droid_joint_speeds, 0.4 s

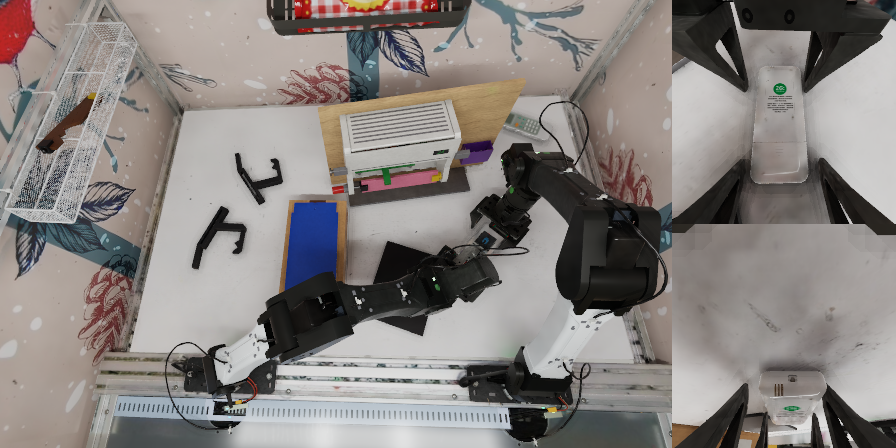R joints -1 116 79 -63 -9 42, 327 -283 14, -17 16 -97, -69 -73 -1, 72. L joints -70 133 94 -10 -18 -21, 250 -223 16, 50 -47 -72, -67 -74 2, 73. Camera 0 5 853, 39 8 -92, 3 -100 -8

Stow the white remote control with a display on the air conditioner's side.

[0.00, 0.00, -0.01, 0.00, 0.00, 0.00, 0.23, 0.00, 0.01, 0.00, 0.00, 0.00, 0.01, 0.21]
